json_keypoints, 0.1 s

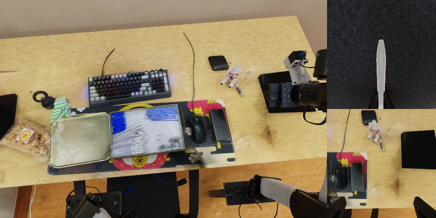R 276 -355 637, 47 -1 -88, 0 -100 1, 95. L -85 223 13, -5 6 -100, -84 53 8, 8. Camera 9 28 1214, 39 -2 -92, -7 -100 -1
{"right": {"points": [220.1, -353.7, 743.0, 276.7, -297.4, 636.6, 276.3, -412.0, 637.5]}, "left": {"points": [-79.2, 215.6, 132.3, -97.4, 230.3, 13.7, -73.4, 215.2, 11.6]}}

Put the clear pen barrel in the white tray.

{"right": {"points": [220.2, -353.6, 743.0, 276.8, -297.3, 636.7, 276.4, -411.9, 637.5]}, "left": {"points": [-85.1, 213.2, 133.4, -107.2, 230.8, 16.1, -87.6, 218.4, 12.9]}}
